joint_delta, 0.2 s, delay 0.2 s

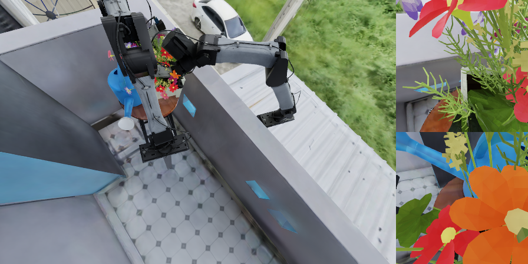R joints 65 137 128 -41 -13 -26, 223 267 149, 6 66 -75, 99 6 13, 8. L joints 6 123 105 -86 46 93, 377 225 148, -10 -74 -67, -98 -6 21, 8. Camera -168 313 672, 28 -24 -93, -31 -94 15

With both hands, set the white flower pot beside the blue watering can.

R494505501499503494494 L508498507502530523495
